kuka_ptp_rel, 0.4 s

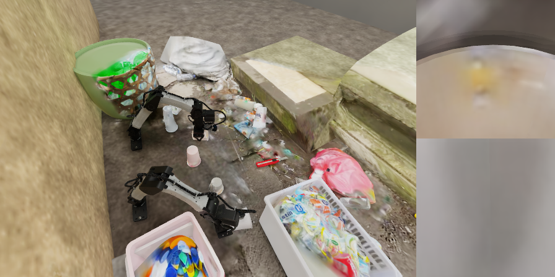R joints -33 122 88 -39 -9 -29, 404 -461 31, 32 -2 -95, -5 -100 1, 94. L joints -16 128 103 -64 -1 3, 420 118 44, 2 2 -100, -31 -95 -3, 78. Camera 251 -718 1034, 17 62 -77, 96 -27 0

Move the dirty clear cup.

L: PTP_REL {A1 -0.08, A2 1.74, A3 0.46, A4 0.01, A5 0.16, A6 0.26}
L: GRIP(76.2)
